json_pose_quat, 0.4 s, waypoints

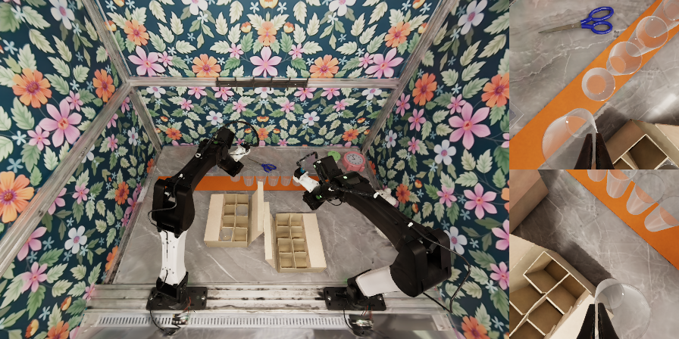R 310 -158 164, 32 30 -90, 68 -74 -1, 4. L 464 115 146, 30 -33 -89, -70 -72 3, 4. Camera -125 41 883, 63 0 -78, 0 -100 0
{"right": {"position": [0.310, -0.158, 0.164], "rotation": [0.085, -0.909, -0.352, -0.208], "gripper": 0.004}, "left": {"position": [0.464, 0.115, 0.146], "rotation": [0.101, 0.903, -0.363, 0.207], "gripper": 0.004}}

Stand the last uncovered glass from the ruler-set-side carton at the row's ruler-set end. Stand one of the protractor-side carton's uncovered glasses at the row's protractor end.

{"right": {"position": [0.436, -0.196, 0.168], "rotation": [0.102, -0.896, -0.368, -0.225], "gripper": 0.000}, "left": {"position": [0.483, 0.110, 0.147], "rotation": [0.098, 0.897, -0.369, 0.224], "gripper": 0.000}}
